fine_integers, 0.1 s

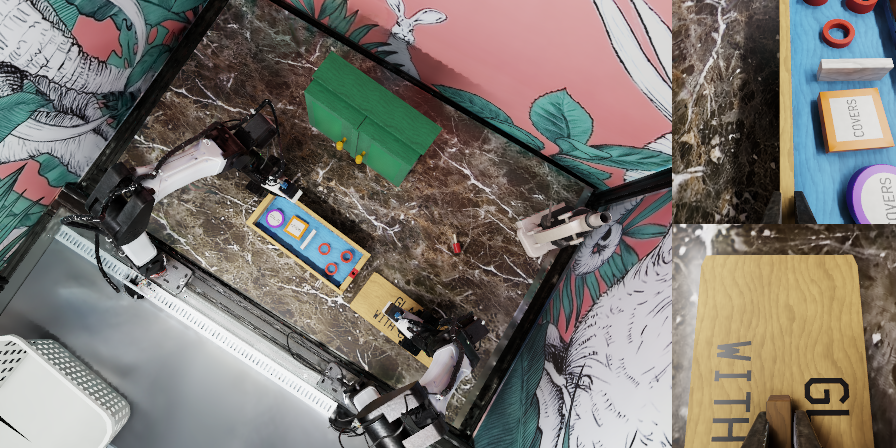R 213 -292 24, 7 60 -80, 100 -9 2, 13. L 319 99 80, -6 -70 -71, -100 8 0, 8. Camera 203 -116 1229, 10 7 -99, 53 -85 0
21325,-29229,2366,-19406,-17835,-6683,1283,31933,9874,7966,16792,-18233,6915,807

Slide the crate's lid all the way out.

20934,-29253,1841,-19355,-17631,-6612,662,31907,9878,7966,16763,-18227,6931,154
